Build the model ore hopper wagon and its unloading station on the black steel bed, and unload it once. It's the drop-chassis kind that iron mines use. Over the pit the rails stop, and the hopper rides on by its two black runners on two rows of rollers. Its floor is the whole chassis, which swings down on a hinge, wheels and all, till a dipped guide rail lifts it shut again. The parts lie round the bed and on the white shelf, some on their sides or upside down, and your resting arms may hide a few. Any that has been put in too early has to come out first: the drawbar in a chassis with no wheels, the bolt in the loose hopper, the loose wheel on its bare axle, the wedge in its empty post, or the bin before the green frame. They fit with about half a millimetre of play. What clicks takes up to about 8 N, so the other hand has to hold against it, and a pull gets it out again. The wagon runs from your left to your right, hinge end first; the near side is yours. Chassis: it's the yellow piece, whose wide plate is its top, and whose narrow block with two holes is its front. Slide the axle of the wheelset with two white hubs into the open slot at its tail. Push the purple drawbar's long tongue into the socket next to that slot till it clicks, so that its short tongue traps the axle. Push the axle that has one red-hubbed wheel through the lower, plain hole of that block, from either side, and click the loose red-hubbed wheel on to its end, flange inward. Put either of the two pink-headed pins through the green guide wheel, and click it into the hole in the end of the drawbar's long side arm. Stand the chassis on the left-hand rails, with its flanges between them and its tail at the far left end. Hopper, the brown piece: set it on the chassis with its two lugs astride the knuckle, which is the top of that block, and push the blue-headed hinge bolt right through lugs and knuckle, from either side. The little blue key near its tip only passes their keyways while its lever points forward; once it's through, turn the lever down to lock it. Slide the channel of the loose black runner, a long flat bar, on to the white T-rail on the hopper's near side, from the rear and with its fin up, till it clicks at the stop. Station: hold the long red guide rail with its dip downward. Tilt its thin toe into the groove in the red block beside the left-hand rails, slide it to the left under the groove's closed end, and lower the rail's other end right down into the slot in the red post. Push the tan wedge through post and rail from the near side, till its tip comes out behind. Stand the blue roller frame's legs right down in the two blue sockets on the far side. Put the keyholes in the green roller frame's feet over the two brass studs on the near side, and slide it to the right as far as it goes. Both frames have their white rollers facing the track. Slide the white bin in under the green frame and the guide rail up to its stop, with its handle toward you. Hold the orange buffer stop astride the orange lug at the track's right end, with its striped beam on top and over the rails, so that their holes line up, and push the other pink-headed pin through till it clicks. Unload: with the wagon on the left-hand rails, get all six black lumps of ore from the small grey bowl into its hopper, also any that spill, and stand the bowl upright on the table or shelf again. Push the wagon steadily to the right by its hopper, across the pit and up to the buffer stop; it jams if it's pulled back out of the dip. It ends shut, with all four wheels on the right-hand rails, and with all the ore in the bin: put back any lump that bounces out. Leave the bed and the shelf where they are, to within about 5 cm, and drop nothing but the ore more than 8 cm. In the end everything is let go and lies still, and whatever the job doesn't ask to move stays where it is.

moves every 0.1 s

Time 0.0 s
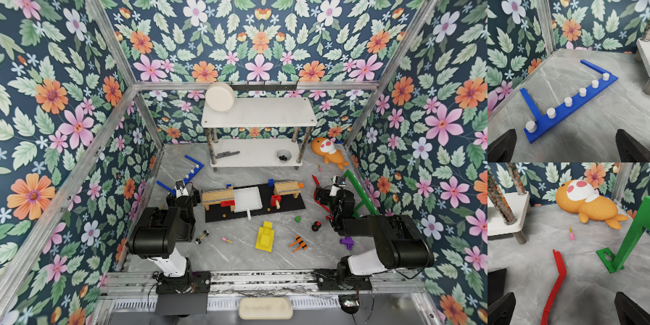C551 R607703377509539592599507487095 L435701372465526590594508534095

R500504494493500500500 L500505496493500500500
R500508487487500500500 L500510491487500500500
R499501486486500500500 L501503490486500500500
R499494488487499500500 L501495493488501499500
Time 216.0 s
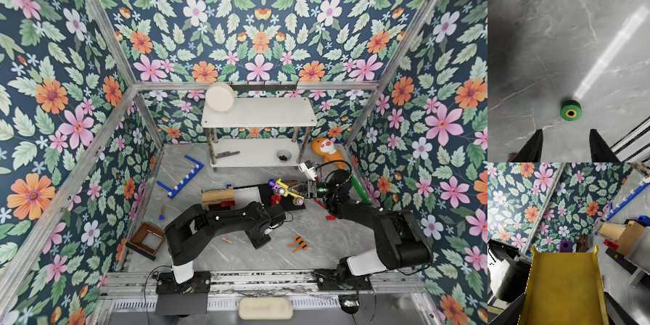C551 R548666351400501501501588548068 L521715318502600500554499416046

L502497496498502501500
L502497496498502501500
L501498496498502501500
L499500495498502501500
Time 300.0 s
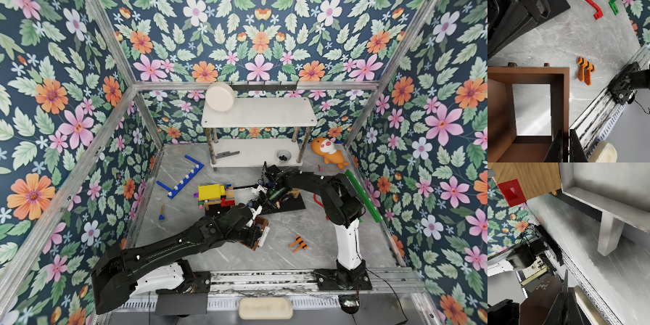C551 R517704343428549451557582497005 L524688315567572519569449449017

L483506491495501507516
R500498499 L476503487494501509500
R499498499 L476499486495502508500
R499498499 L483482494499501501500
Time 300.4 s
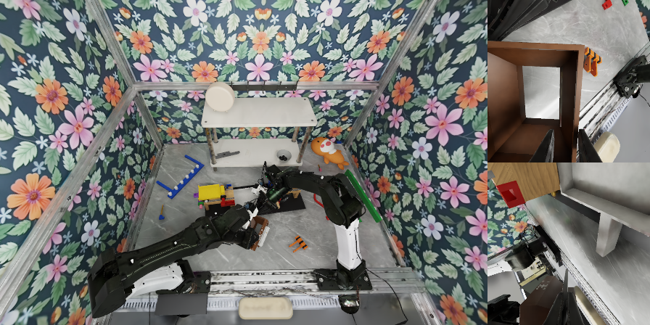C551 R517704343428549451558582497005 L519689313563576517572451451025

R500498499 L492468502503500495500
L497470503504501494500
L500479501502502496500
L500492498
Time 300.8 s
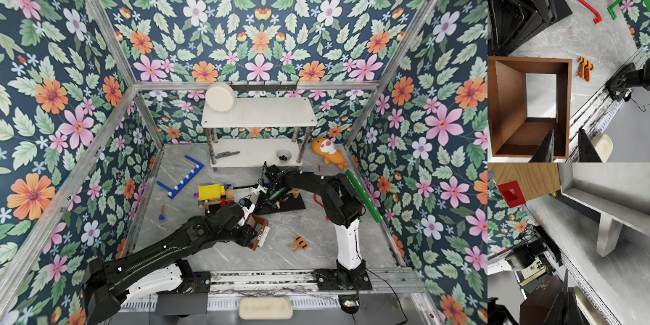C551 R517704343428549451558582497005 L517682314567571521570449450025

L500497497499503501500
L500496497
L500496498
L500496498
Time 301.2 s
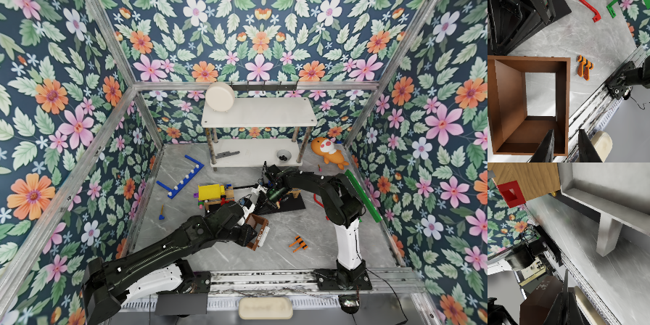C551 R517704343428549451558582497005 L517681314567572520570449449025

L500498499
hold
hold
hold
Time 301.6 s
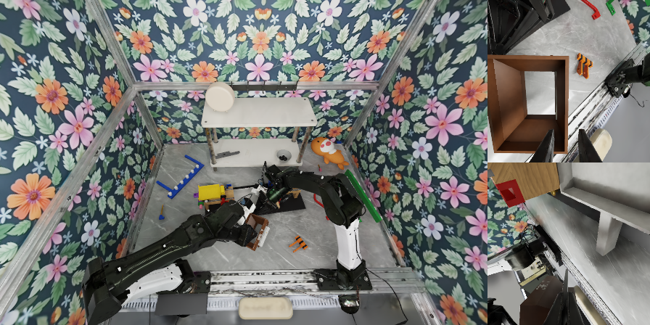C551 R517704343428549451558581497005 L517681314567572518569449449025

hold
hold
R510492507507501498496 L492501504505498505500
R522485514514503496496 L483503508510497510500
R532479518520505493496 L475504512514496514500
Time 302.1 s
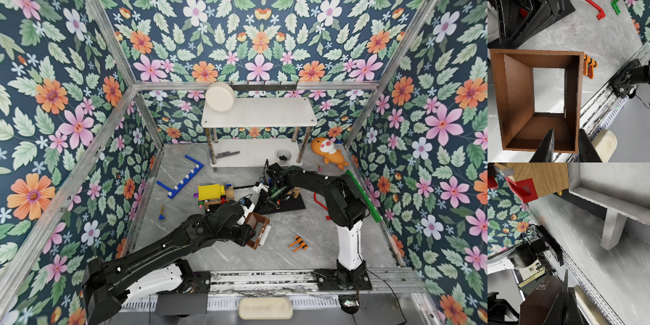C551 R519699344427551455557582500005 L515681315563575522572454448025

R540481520524506490496 L470504514516495516500
R532494515519504489496 L476502511514496513500
R533500513518504487496 L475502511514495513500
R536503513518505486496 L473503513515495514500
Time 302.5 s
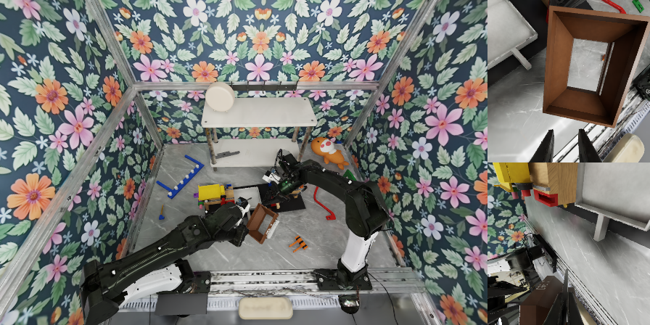C551 R528690348427561470560579512005 L509682317553579533578470446025

R533505511516505487496 L476503512513495512500
R536498515518506486496 L474503513514495513500
R538496516520506485496 L472505513514495515500
R534501514517505486496 L475506511512495513500
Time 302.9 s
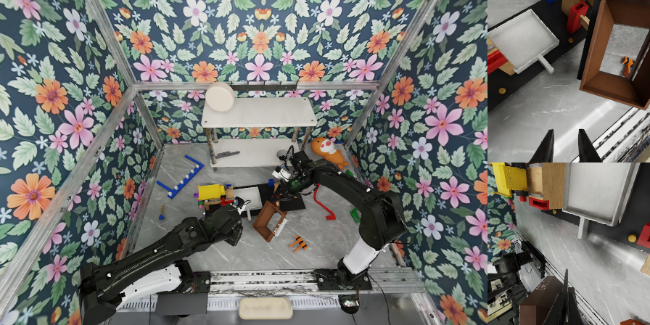C551 R538685350430570485567572520005 L503682321543579544582485445025

R539500514518506485496 L473507511513495514500
R541499514519507484496 L470509512514494516500
R537502513516507485496 L472510510512495515500
R539497513518507485496 L469513511513494516500
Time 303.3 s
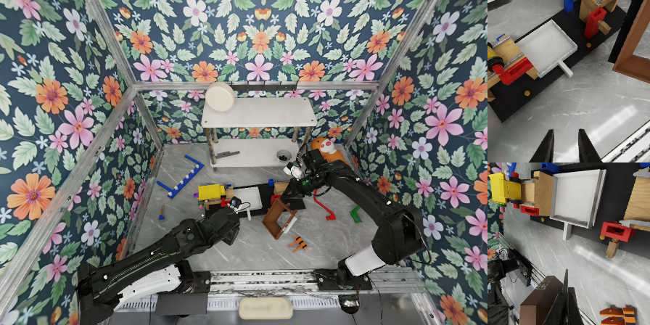C551 R548680351435576500574563525005 L498681323534577554585499447025

R541495513518508485496 L466514512514494518500
R536500513515507486496 L470513510512494516500
R539497512516509485496 L469512511513494517500
R541496512517509484496 L467511512514494517500
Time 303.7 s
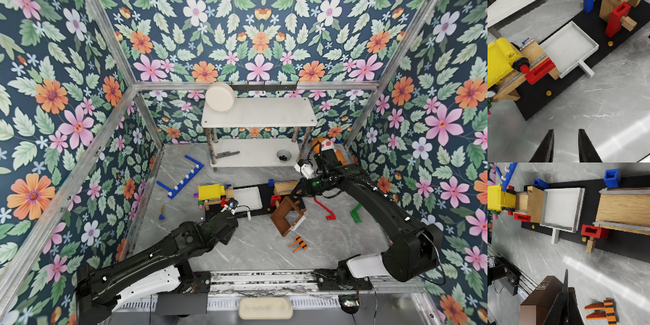C551 R557675351441579515580554528005 L492683326523574563586515451025

R537499511515508485496 L470511510512494515500
R540495511516510484496 L469509512514494516500
R543494510517511483496 L468508514515493517500
R538498511514510485496 L471509512513493515500
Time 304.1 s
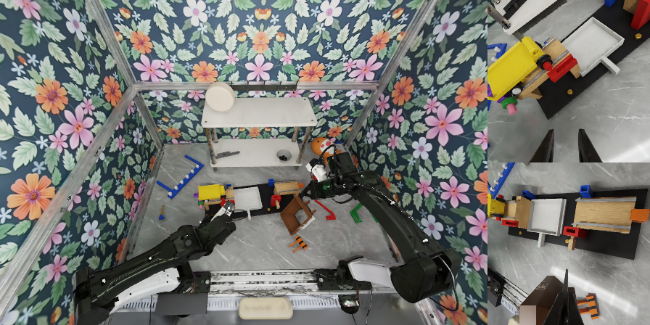C551 R567671350449581530586543528005 L485685329512570571584531456025

R542495510515511484496 L472506512514493514500
R544493510516512483496 L472504513515494514500
R539497510513511484496 L475505511513494512500
R541493508515512483496 L481504508510495509500
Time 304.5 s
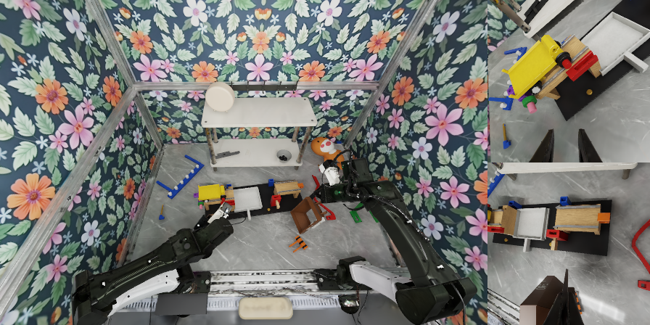C551 R576667347459580543591533525005 L479686331504563578581543461025

R544492507516513482496 L488502506507496506500
R539495509513512484496 L490503504505496504500
R542490509515514483496 L491505502504496504500
R545487509517516483496 L491505502503496504500
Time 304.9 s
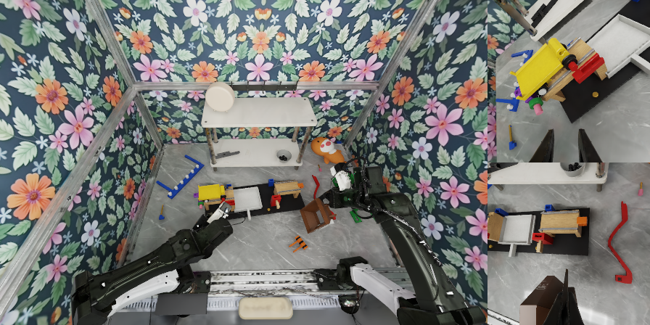C551 R584664344469578555595523521005 L478686332501560580581546464025

R539491511514514485496 L492504501502497503500
R541484512517516485496 L495501501502498501500
R541479515519517485496 L498501500
R535475528521518490496
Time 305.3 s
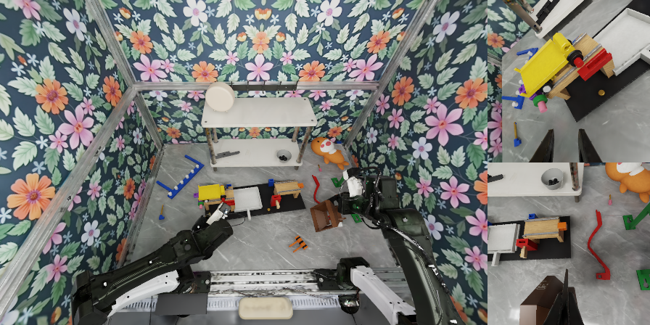C551 R593661340481572567598514512005 L477687332498559581580549466025

R526469542523518494496
R510466556522514500496
R500468563520512505496
R493470564518510508496
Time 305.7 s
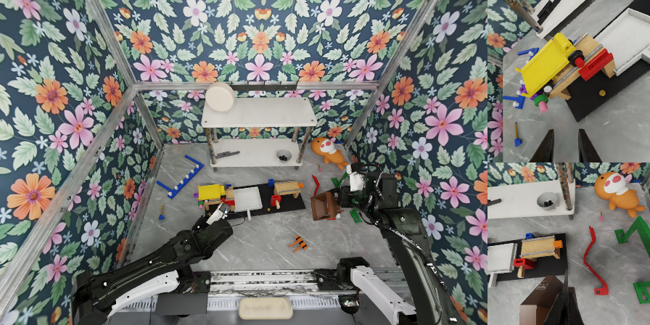C551 R592658348483565574598517508005 L476687332497559581580550467025

R489470563518509510496
R486467562519508511496
R483465561519507512496
R479463560520506513496
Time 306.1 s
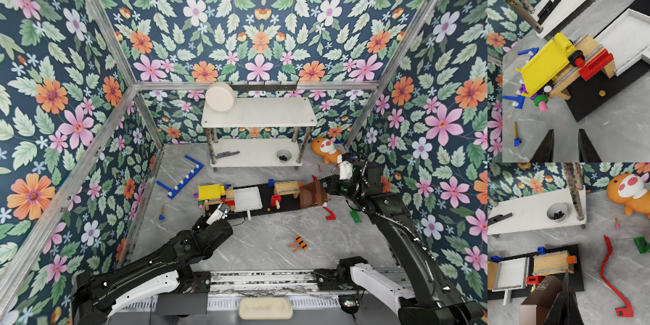C551 R585659360477562575596528507005 L476687332497559581581549467025

R475461559520505515496
R477459555520505514496
R475456554521504516496
R472452553521503517496
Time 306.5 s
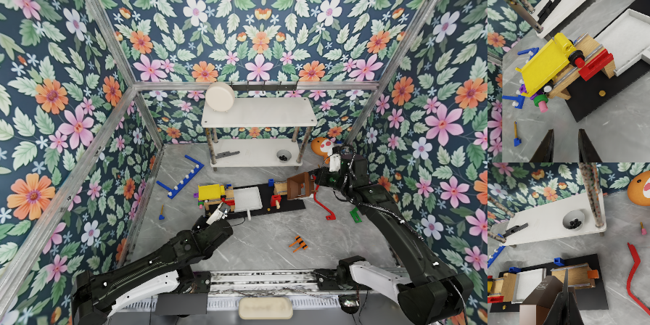C551 R576659369467557575591540509005 L476687332497559581581549467025

R475452548521503516496
R472450546521502517496
R469450544521501519496
R471451542520501518496
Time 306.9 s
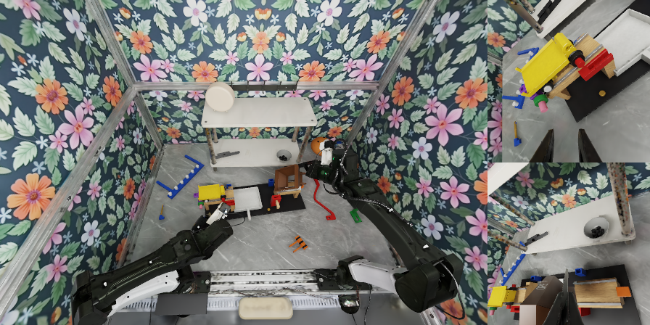C551 R566656376456549575584553514005 L476687332497559581581549467025

R467451541520500520496
R465449540520499521496
R469449537520500519496
R467451536519500520496
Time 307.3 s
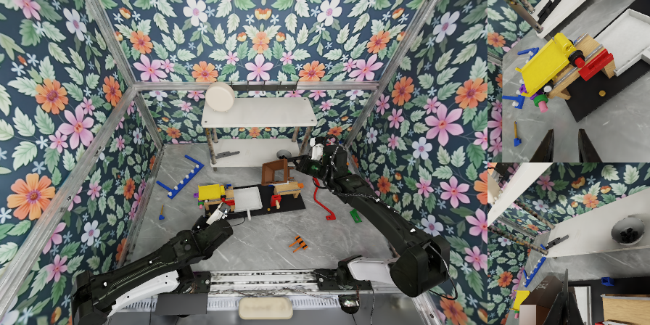C551 R555655381445541573574565519005 L476687332497559581581549467025

R465452536518500521496
R459456537517499522496
R456460536516499523496
R465460531516501520496
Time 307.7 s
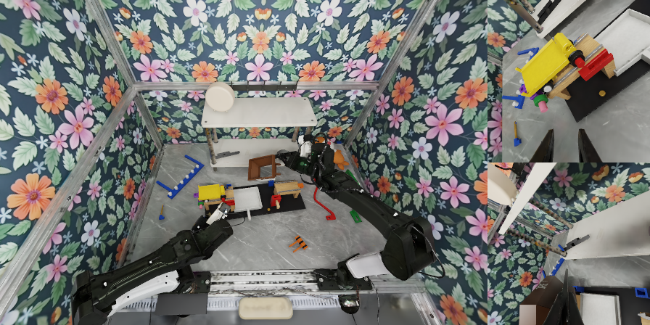C551 R542655386435533568562575523005 L476687332497559581581549467025

R466462528515501520496
R465462527514501521496
R460466526513500521496
R458472524511499521496
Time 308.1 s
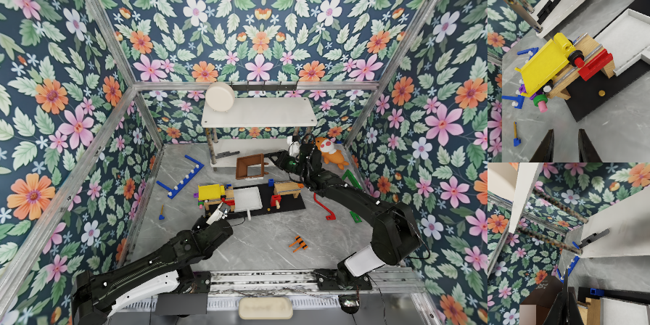C551 R530658388427527563550583523005 L476687332498559581581549467025

R463475521511500519496
R467475520511501518496
R472472519512502517496
R474470519512502517496
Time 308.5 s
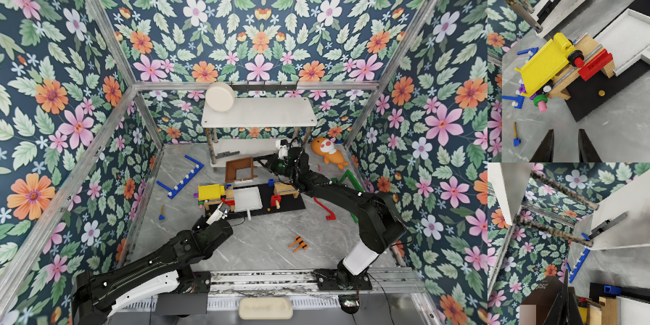C551 R520663388421524557542588521005 L477687332498559581581549467025

R476469517512502517496
R477469516512503516496
R477469515512503516496
R477470514512503517496
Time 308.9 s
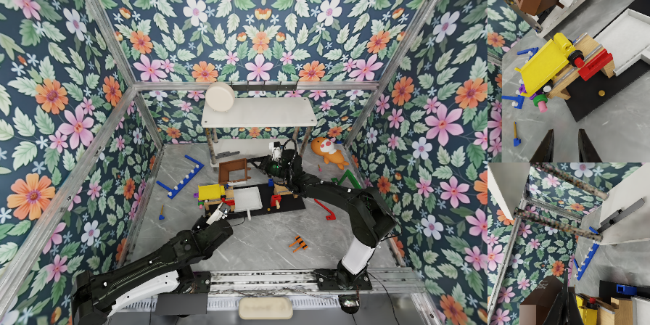C551 R513666387417520552535592520005 L477687332498559581581549467025

R477471514511502517496
R478472513511502517496
R478472512511502517496
R478471511511502517496
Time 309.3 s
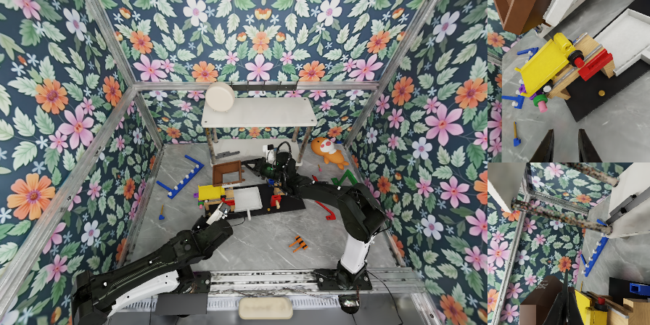C551 R506668386413516547527594519005 L477687332498559581581549467025

R478472510511502517496
R479472509510502517496
R479474508510503517496
R480475508510503518496
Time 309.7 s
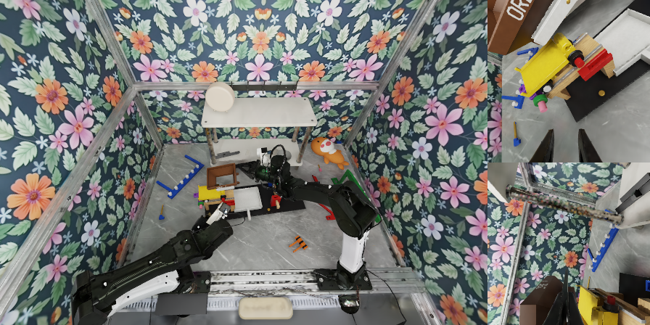C551 R500671384410512542520596517005 L477687332498559581581549467025

R479476507509502518496
R480476507509502517496
R481477507509503517496
R482477507509503516496
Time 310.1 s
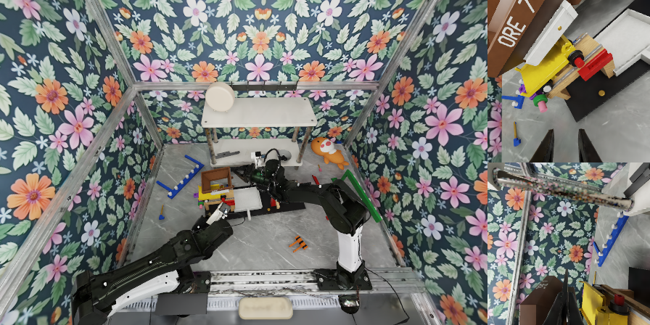C551 R493674381408508537514598514005 L477687332498559581581549467025

R484479507509504515496
R486481508508504514496
R488481509508505514496
R489481509508505513496
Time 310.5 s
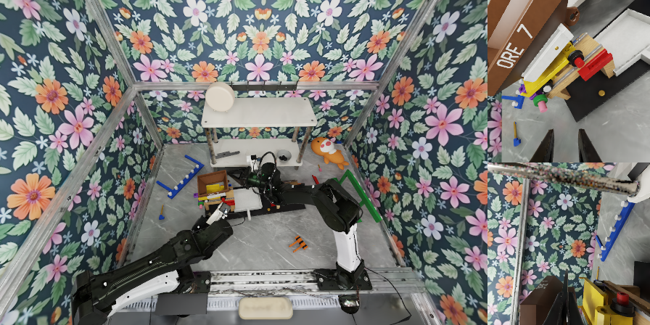C551 R489678379406507534511599511005 L477687332498559581581549467025

R490480509509506513496
R490480509509506513496
R491478510509506513496
R492478510509506513496
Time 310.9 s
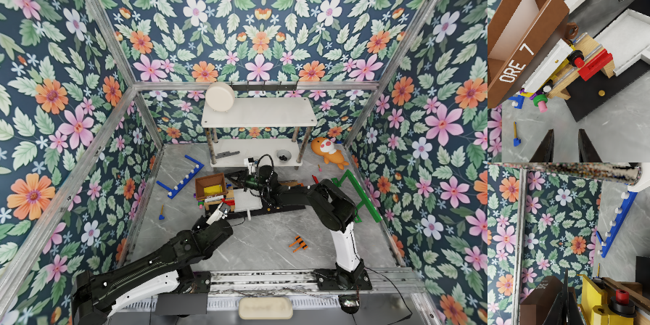C551 R487680377405506531509599508005 L477687332498559581581549467025

R493477511509506513496
R493476511510506513496
R493477511510506513496
R494478510510506513496
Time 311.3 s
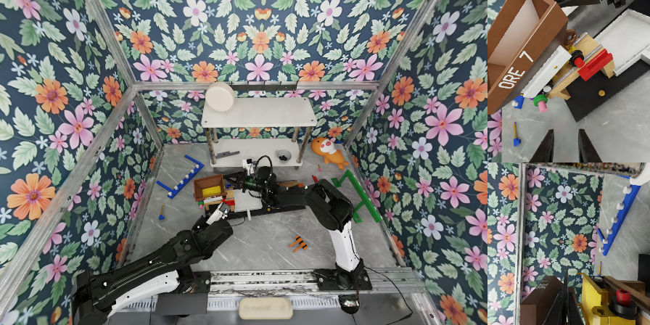C551 R485682376405505530507599507005 L477687332498559581581549467025

R495479510510507512496
R496479511510507512496
R497477512510508512496
R498477513510508512496
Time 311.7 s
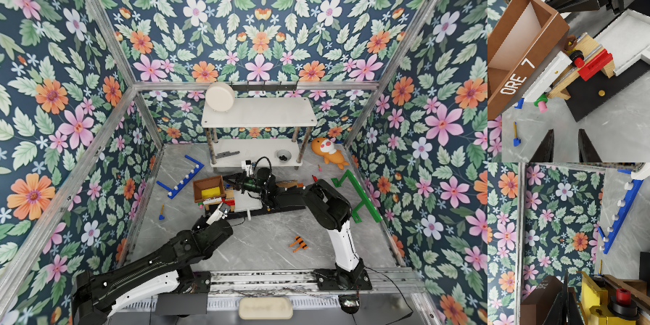C551 R484682376404504529506600507005 L477687332498559581581549467025

R499476514510508511496
R499476514510508511496
R499476513510508511496
R499476514510508511496
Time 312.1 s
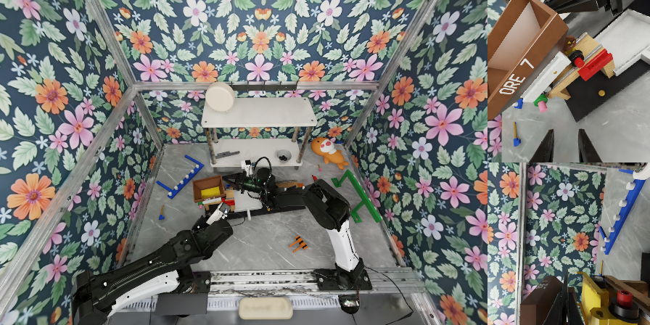C551 R484682376404503529505600508005 L477687332498559581581549467025

R500477513509508510496
R501476511509507509496
R503476508508506508496
R503478506507505507496
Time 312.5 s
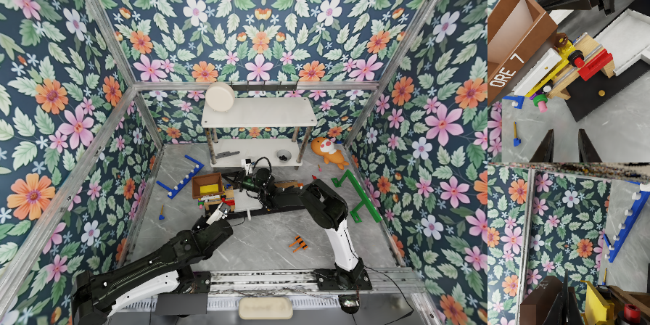C551 R483680378406498533502599512005 L477687332498559581581549467025

R502483503506503506496
R501488500504501504496
R500493499503500502496
R500498499
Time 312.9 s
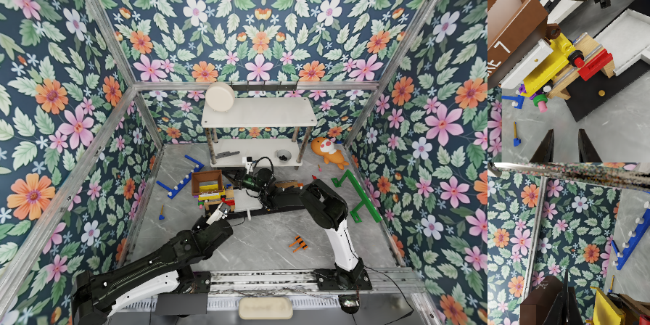C551 R484676379407492535497599516005 L477687332498559581581549467025

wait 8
R500503500
R500505500
R500506500
R500507500
R500508500
